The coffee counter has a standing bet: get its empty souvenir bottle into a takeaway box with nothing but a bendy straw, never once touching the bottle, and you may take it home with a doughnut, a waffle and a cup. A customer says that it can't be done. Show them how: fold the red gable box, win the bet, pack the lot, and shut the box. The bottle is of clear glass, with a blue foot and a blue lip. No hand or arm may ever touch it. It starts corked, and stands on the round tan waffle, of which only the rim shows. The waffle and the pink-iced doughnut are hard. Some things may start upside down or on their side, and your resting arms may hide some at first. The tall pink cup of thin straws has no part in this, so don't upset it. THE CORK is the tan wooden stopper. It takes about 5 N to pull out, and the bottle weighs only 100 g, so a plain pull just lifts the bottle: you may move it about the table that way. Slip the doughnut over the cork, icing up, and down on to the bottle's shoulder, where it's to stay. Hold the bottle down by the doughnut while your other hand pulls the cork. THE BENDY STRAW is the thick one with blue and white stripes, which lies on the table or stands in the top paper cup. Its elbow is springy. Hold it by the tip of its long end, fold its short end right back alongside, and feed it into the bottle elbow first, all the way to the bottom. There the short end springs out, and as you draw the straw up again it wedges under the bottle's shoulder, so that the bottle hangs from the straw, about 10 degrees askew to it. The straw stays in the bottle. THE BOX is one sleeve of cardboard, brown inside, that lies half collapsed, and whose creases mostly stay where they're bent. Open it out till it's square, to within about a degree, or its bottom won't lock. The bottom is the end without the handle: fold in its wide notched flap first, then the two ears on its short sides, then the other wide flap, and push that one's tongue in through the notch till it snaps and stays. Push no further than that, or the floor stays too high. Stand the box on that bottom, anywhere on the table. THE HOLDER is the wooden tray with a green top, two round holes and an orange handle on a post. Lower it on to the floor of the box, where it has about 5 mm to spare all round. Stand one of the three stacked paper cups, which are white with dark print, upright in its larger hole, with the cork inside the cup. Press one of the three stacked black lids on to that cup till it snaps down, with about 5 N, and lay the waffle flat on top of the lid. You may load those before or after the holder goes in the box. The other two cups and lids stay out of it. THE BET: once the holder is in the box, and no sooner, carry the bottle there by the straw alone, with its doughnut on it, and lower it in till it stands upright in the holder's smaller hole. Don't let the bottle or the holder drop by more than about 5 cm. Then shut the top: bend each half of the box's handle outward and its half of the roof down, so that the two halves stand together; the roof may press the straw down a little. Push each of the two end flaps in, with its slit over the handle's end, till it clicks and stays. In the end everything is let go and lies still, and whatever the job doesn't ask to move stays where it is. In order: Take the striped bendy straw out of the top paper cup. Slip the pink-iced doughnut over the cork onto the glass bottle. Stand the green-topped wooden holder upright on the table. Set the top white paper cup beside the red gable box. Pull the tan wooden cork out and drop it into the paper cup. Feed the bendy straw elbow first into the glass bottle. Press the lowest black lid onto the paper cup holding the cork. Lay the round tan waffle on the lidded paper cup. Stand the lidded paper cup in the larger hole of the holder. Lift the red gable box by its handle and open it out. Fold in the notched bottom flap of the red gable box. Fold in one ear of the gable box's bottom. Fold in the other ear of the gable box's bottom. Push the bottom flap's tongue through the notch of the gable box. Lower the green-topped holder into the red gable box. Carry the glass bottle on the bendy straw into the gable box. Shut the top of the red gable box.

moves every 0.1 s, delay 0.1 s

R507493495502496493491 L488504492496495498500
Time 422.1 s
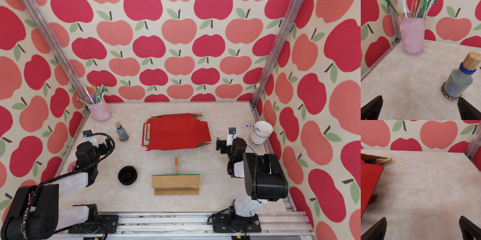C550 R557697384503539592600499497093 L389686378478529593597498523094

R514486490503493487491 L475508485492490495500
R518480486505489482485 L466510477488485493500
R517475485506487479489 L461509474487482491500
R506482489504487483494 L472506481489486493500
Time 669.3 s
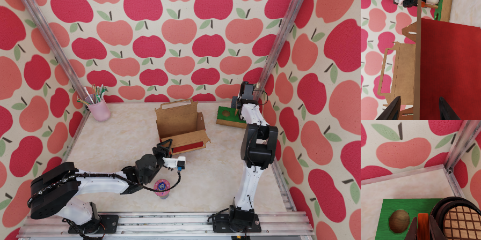C550 R579676432522565573596500471014 L484669362551513585504598483055

R499500499 L502490501501500495510
R499500499 L502490500502500495500
L502490500502500495500
L502490500502501495500
L502489500502501495500
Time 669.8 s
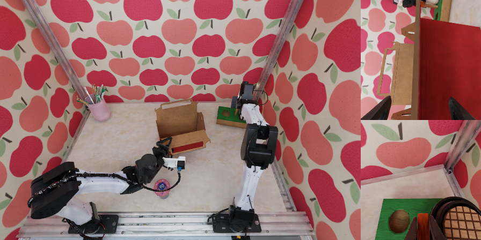C550 R579676432522565573596500471014 L484669362551513585504598483072

L502489500502501495500
R500485500501499500490 L497484498500500495500
R500470500502499500490 L492479496499500495500
R500456501504499499490 L487474494497500496500
R500455501504499499490 L489475495498501495500
R500443504507499499490 L489482495496501497500
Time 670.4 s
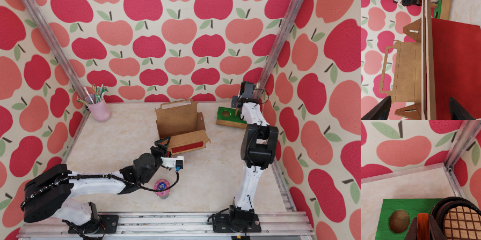C550 R579674431521567571596500471014 L482666361551514585504598481072

R500434504509499498490 L490491495494501500500
R499427504510499498490 L488493494493501501500
R496425498511498499490 L487490494493501500500
R492428490511497499490 L488488495493500500500
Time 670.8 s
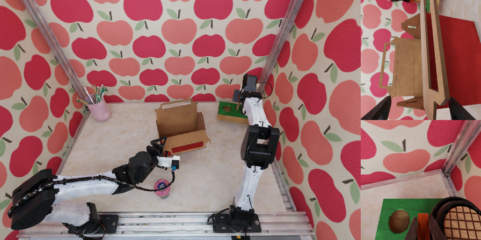C550 R579663432522565573596500471014 L478666360551521584500597476072

R488430483511496500490 L489488495493500500500
R489431483511496500490 L493486496495501499500
R486420481514495500490 L493484496495501498500
R488426486514496499490 L497482497497501497500
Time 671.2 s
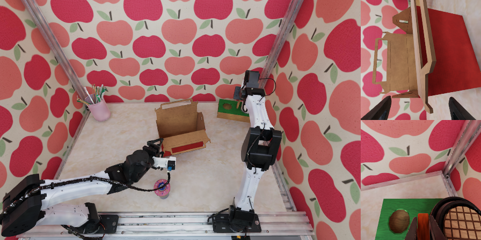C550 R578656429519565574596502473014 L474668358549530582495595468072

R486423483514496499490 L496481497497500497500
R483419481514495499490 L495480497497500497500
R485427484513495499490 L496479498498500496500
R487430485513496499490 L497479499499500495500
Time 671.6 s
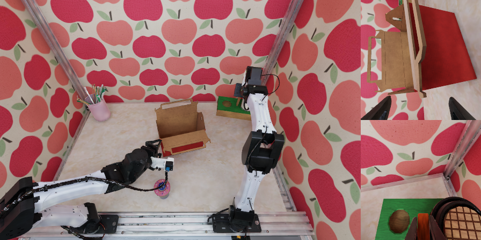C550 R575648426517563576597503476014 L471668357548536580491593463072

R486428481513496499490 L495476498496500497500
R483425475513495499490 L492474497493500498500
R485430478513496499490 L494472497495500497500
R483424475514495499490 L492474495493500498500
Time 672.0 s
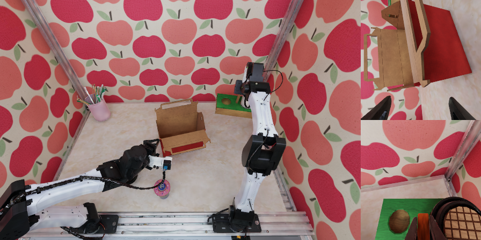C550 R572640422514562577598505478014 L469666357547541578489590459072

R487432481514496499490 L495483495495501499500
R489439482513497499490 L495484496495500499500
R486436477513496499490 L493482496493500499500
R483430471513495500490 L491478496491500499500
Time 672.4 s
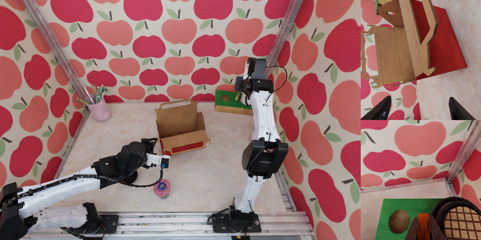C550 R570633419512560579598506481014 L467666356545549575486587452072

R485432474513496499490 L493477497493500497500
R483425470515495499490 L492480495492500498500
R485432473514496499490 L493485494492500499500
R483433469513495500490 L494486499490499497492
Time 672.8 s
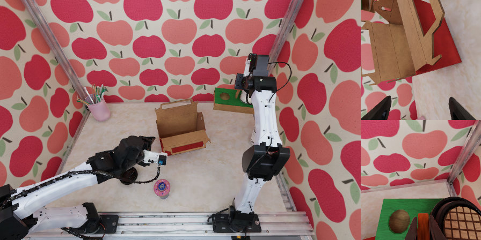C550 R567625414510558581598507483014 L464663356543556571484582445072

R481431465513495500490 L496488503489499494492
R479429460513495500490 L497494505486498492495
R482437466513496500490 L500495502490499493500
R486444470513496500490 L504492499492500493500
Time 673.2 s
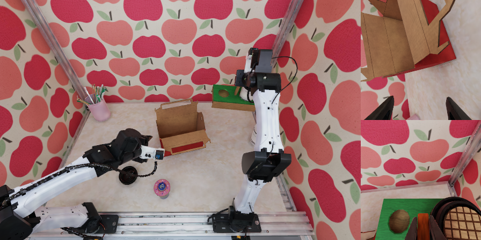C550 R563615409507555583599507487014 L461663358542563565487575435065

R485447468512496500490 L504488500493500491492
R481444464512495501490 L502484505491499489492
R476437459514494501490 L500483507490498487500
R480442464514495501490 L503484504492499489500
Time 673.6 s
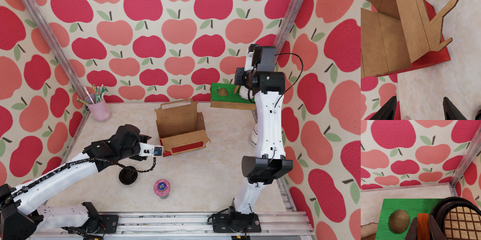C550 R559609403504553584599508490014 L460664359543567560492569428058

R486450469513497501490 L505486499495501491500
R483453467512496502490 L505486500493501490492
R477454463511495502490 L502484504491499489493
R470450457512494503490 L501482507489498487500
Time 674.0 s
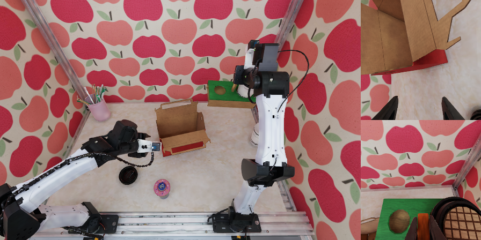C550 R554602397501551586599509494014 L459664360547569555497563423053

R477451461513495502490 L503483503492499489500
R476455459512496502490 L503485501491500488492
R474462460511496502490 L503485501490500488492
R467467460509495502490 L501484505488499486495
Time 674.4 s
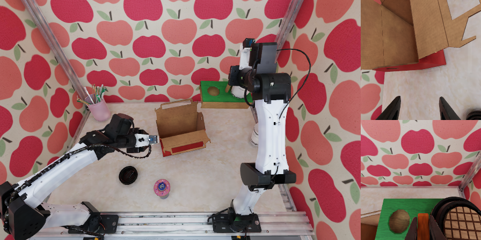C550 R545597389494548587599510501014 L457663363550571550504555417046

R465475462508494501490 L501483505488499486493
R468484466506496500490 L502483504487499485493
R471491470505497499490 L502484502487499485500
R472493476506498499490 L503484502487499485500
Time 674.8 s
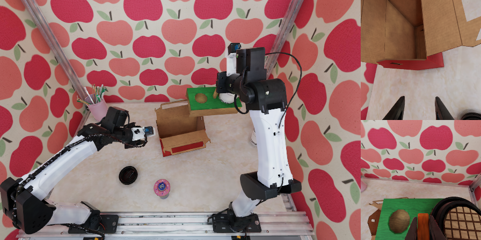C550 R531597379485550585599509512014 L455662367555571543514543411037

R473494480507499499490 L502484501487500485500
R474492483509500500490 L502483502487500485500
R486481490511502502490 L504484499490501488500
R487480498512503503490 L504484498491501488500
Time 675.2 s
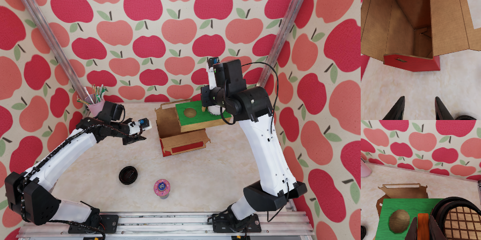C550 R518606372482557580598504520014 L453661369561571537521530407037

R483481504511504503490 L504484498490501488500
R476490506509503501490 L502484501489500487500
R477489505508502502490 L502484501491500488500
R476487514508503503490 L502484500489500487500
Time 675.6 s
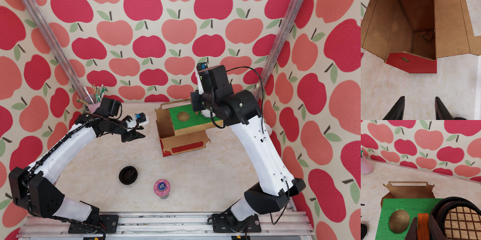C550 R511609371481557580598501522014 L452661371565569531526519405037

R474484520508505504490 L501483500487500485500
R475479519509505505490 L501483501488500486500
R477477517509504506490 L503485497492501489500
R485476513510505506490 L507486493495503492500
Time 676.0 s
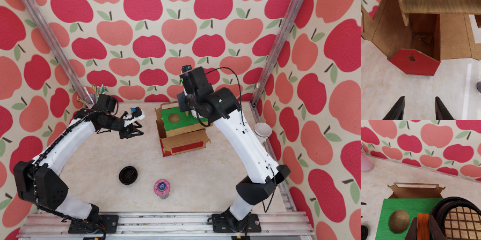C550 R500615376483560578597499523014 L450660374570566527530506405037

R490475512510505506490 L508485493498503494500
R493475509509504506490 L507486494499503495500
R496478509509504506490 L506486495500502495500
R499479507509504505490 L506487495500502495500
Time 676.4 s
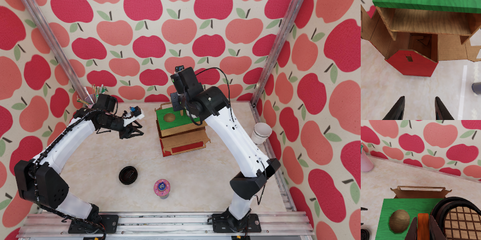C550 R495617378483561578598499522014 L450660373572565524530503405037

R500480506508504505490 L506487496500502495500
R500483505507503504490 L506487496500502496500
R500485506507503504490 L505487496500502496500
R499488507507503504490 L505487496500502496500
